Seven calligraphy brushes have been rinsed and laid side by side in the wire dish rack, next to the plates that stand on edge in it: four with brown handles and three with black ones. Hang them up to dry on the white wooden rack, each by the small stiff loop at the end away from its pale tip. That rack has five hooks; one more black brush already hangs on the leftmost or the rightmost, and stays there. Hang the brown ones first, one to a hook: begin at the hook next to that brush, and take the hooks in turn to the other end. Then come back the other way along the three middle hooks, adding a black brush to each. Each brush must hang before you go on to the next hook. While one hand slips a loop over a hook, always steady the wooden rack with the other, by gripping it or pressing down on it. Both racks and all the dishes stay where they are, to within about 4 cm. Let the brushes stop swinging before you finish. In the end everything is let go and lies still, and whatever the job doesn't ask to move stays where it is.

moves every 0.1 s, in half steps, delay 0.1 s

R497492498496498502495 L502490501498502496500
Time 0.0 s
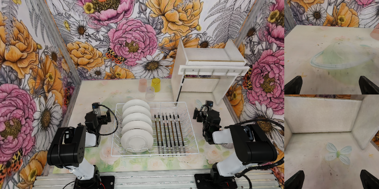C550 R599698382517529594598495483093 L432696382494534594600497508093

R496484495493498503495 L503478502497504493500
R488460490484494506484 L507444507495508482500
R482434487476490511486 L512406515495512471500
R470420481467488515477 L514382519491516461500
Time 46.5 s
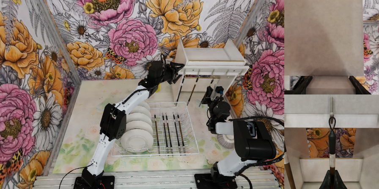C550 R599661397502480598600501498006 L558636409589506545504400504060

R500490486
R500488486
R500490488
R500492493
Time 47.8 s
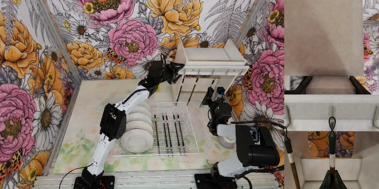C550 R599659395502481598600501498006 L558636409589506545504400504060

hold
R499498502
R497498505
R497496508
R496494510
R496494510
R496492510
R497490508
R497490508
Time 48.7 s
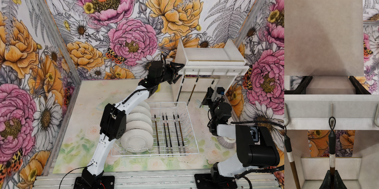C550 R599660395502481598600501498006 L558636409589506545504400504060

R497490508
R497490508
R498492506
R500498504
R501502503
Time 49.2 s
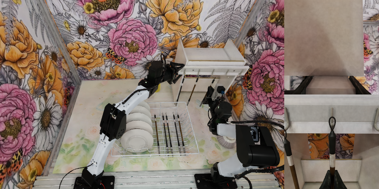C550 R599658395502480598600501498006 L558636409589506545504400504060

R501504503
R499504502
R499504502
hold
hold
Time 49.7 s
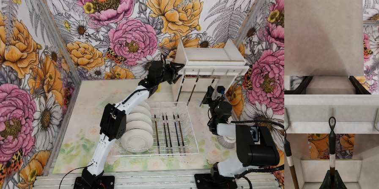C550 R599658396502480598600501498006 L558636409589506545504400504060

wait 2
R501502506
R501502510
R501500513
R500498512
R501498510
R501502510
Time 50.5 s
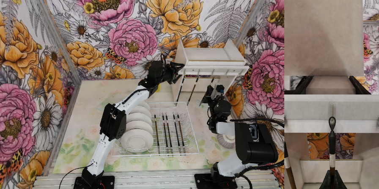C550 R599659398502481598600501498006 L558636409589506545504400504060

R501506510
R501506510
R501502510
R501500510
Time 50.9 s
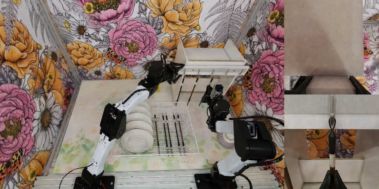C550 R599661400503482598600501498006 L558636409589506545504400504060

R500498507
R499494502
R499492497
R499492497
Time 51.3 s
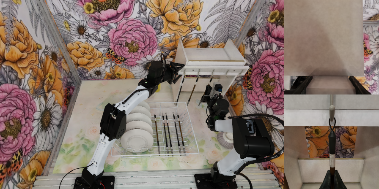C550 R599662401503482598600501498006 L558636409589506544504400504060

R499490497
R499490497
R499492497
R499494497
R501496498
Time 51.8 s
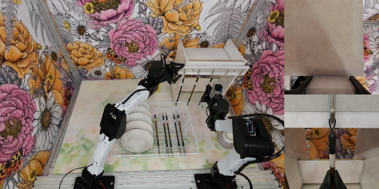C550 R599661401503481598600501498006 L558636409589506544504400504060

hold
hold
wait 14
R498504499500498500514
R498502499500498500508
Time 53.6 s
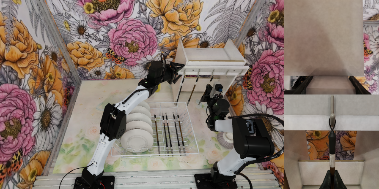C550 R599660401503480598600501498007 L558636409589506544504400504060

R498502499500500500506
hold
hold
hold
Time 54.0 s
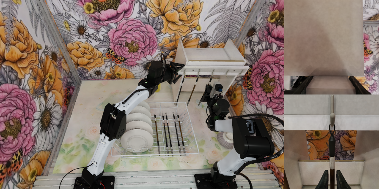C550 R599660401503480598600501498014 L558636409589506544504400504060

hold
R499502487
R500502474
R493504455490500501500
R485494441484498499500
R474488441472498499500
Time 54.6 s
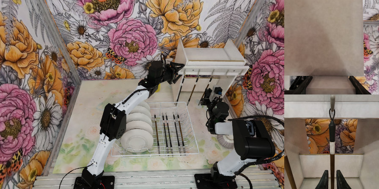C550 R599664396502484599600502498014 L558636409589506544504400504060

R467508451458498499500
R465542459442500499500
R470568462432502499500
R474566462430504498500
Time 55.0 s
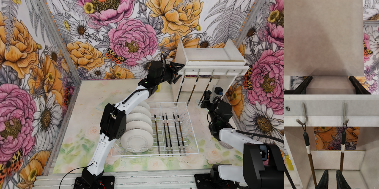C550 R592661388499497600600502501014 L558636409589506544504400504060

R475556458431504497500
R476550452433504498500
R477548447433504498500
R477548443433504498500
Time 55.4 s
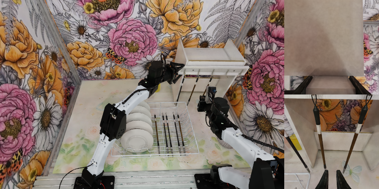C550 R586667382497527596600501503014 L558636409589506544504400504060

R477546438436504497500
R477542436436504497500
R478544434436506497500
R475544435434506496500
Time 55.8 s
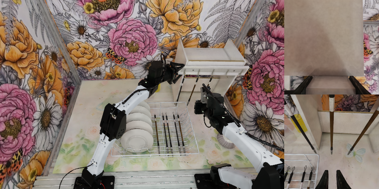C550 R580671376496552585600501504014 L558636409589506544504400504060

R473546434435506494500
R467548436435508490500
R463546439436508488500
R456548446439510485500
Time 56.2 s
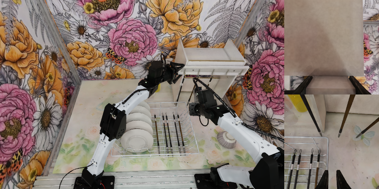C550 R572677369496575566600501505014 L558636409589506544504400504060

R456546451440512483500
R453548454440512479500
R455548455442512475500
R473554457452516467500
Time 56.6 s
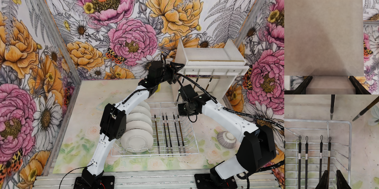C550 R560684367501590543600496505014 L558636409589506544504400504060

R493554458462516462500
R512546463471516463500
R523534472482514465500
R527522479488512466500
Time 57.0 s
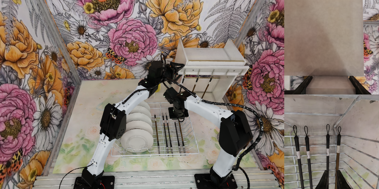C550 R554695364515595527599484502014 L558636409589506544504400504060

R526514481491510469500
R525510483492508471500
R524506484494506475500
R526502485493506477500
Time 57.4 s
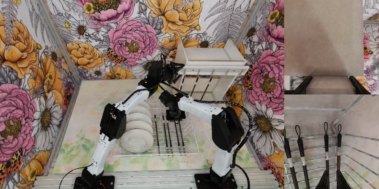C550 R554699363524594524597475499014 L558636409589506544504400504060

R524502484493504477500
R524502484492504476500
R523502482492504476500
R525496483492504479500
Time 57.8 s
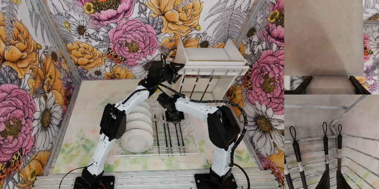C550 R554702364529593523596471497014 L558636409589506544504400504060

R525490483493502481500
R525486483494502484500
R523484482494500484500
R523486482492500486500
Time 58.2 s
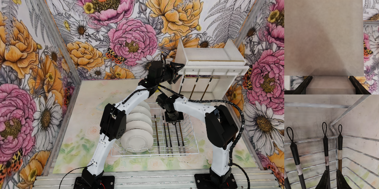C550 R554703364531592523595469496014 L558636409589506544504400504060

R523486482492500486500
R521488482492500486500
R518490483493500489500
R514496485494500491500
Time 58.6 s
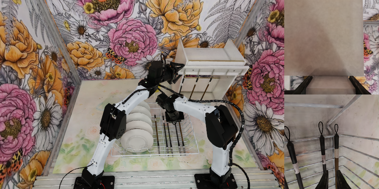C550 R555701363534591523594466497014 L558636409589506544504400504060

R512500489494500494500
R507502493
R502502497
hold
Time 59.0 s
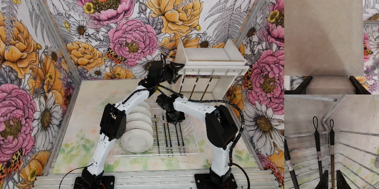C550 R557701361537590521593462497014 L558636409589506544504400504060

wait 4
R503508499
R507516500
R512526500
R515532498
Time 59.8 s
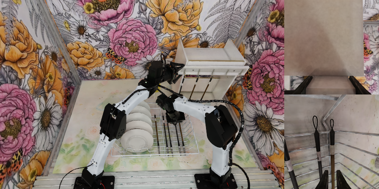C550 R557702361538590521593462498014 L558636409589506544504400504060

R514530500
R514526504
R510516506
R510516506
